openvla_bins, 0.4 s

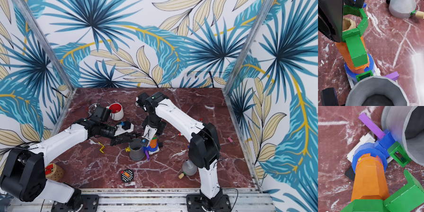R -27 140 811, -7 66 75, -91 -36 22, 47. L -136 160 793, 81 36 46, 1 78 -62, 23. Camera 883, 1 -62 -78

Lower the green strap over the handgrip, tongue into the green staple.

129 128 128 128 127 128 93 128 128 128 128 128 128 63
